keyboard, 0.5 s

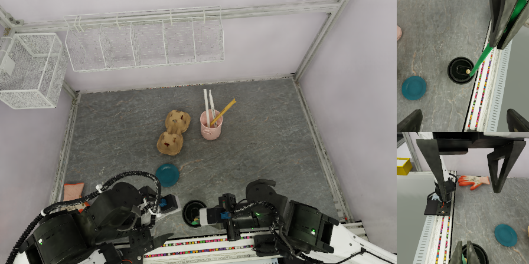R -5 575 34, -92 38 -5, -7 -3 100, 6. L -100 580 41, 58 80 16, 34 -6 -94, 90. Camera 895, -2 90 43, 100 2 0

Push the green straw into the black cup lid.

R> f2 x1
